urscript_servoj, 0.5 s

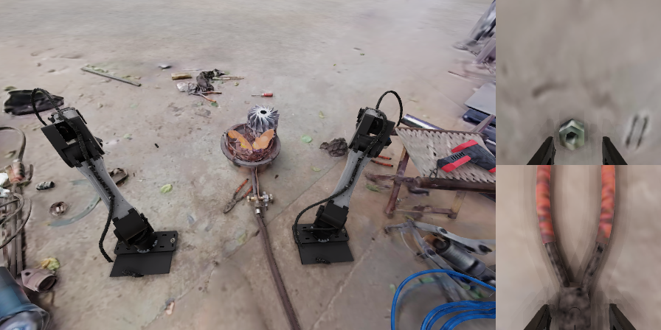R joints -34 145 123 -63 23 72, 384 -651 17, -14 -37 -92, -95 31 2, 51. L joints 38 141 123 -59 -7 -32, 405 651 32, 8 24 -97, 94 -33 0, 42. Camera -256 0 715, 65 -7 -76, -7 -100 3
servoj([-0.5991, 2.5222, 2.1539, -1.0970, 0.3978, 1.2593]) # right
rq_move(116) # right
servoj([0.6568, 2.4695, 2.1481, -1.0353, -0.1304, -0.5649]) # left
rq_move(140) # left

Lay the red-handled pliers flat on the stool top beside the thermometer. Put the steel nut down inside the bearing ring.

servoj([-0.6041, 2.5253, 2.1359, -1.0708, 0.4097, 1.2497]) # right
rq_move(129) # right
servoj([0.6635, 2.5005, 2.1498, -1.0299, -0.1295, -0.5677]) # left
rq_move(149) # left
